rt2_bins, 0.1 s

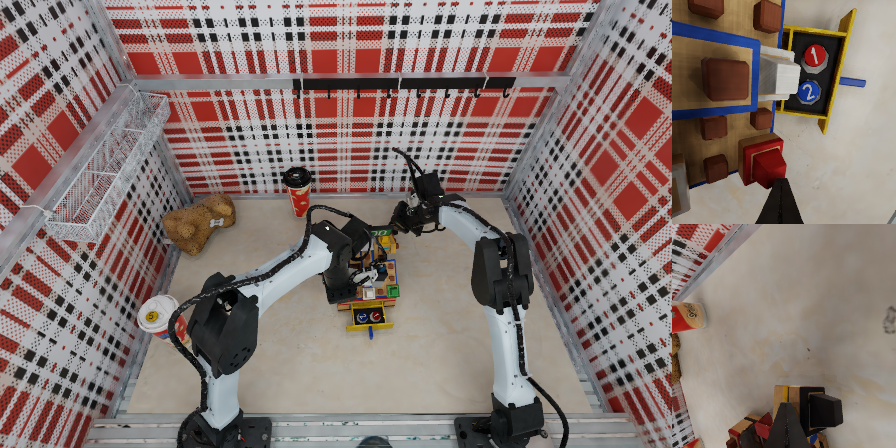R 554 -114 82, 38 53 -76, -19 -76 -62, 0. L 285 42 130, 4 -13 -99, -98 -17 -2, 0. Camera -122 57 899, 64 0 -77, -1 -100 -1

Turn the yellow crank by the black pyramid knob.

0 128 128 128 127 127 127 255 128 128 128 128 128 128 255
